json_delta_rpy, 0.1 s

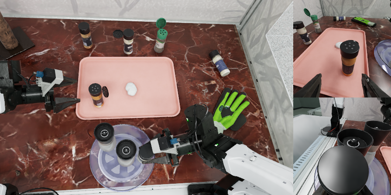R 118 -62 104, -16 94 -30, 98 18 4, 37. L 330 154 100, 23 -93 -28, -97 -23 -1, 66. Camera 7 -1 711, 43 -11 -89, -6 -99 10

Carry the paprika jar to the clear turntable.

{"right": {"position": {"x": -0.5, "y": 0.6, "z": 0.5}, "rotation": {"roll": -0.2, "pitch": -0.1, "yaw": 0.0}, "grip": 0.00}}
